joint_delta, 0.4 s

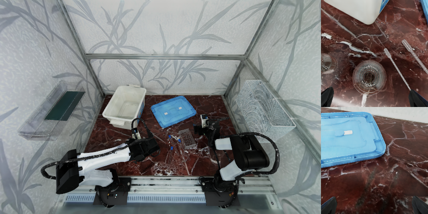R joints 5 90 23 39 -5 -7, 381 -260 64, 86 16 -48, 21 -98 5, 95. L joints -62 70 46 -56 -40 -78, 194 163 124, 62 18 -76, 32 -95 4, 95. Camera -144 33 884, 64 0 -77, 0 -100 0

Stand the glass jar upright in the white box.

L486523495493500480500
